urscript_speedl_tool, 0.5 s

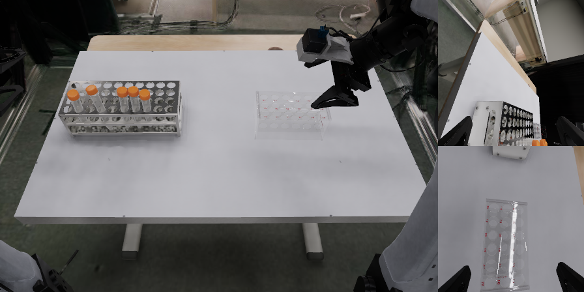R 188 433 458, -58 80 16, -2 -21 98, 93. L -396 429 481, 47 33 82, 46 -88 9, 94. Camera 570, 0 82 58, 100 0 0

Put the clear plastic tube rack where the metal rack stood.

speedl(in_tool([-0.001, 0.000, -0.002, 0.00, 0.00, 0.00]), a=5) # right
rq_move(1) # right
speedl(in_tool([0.000, 0.000, 0.000, 0.00, 0.00, 0.00]), a=5) # left
rq_move(1) # left
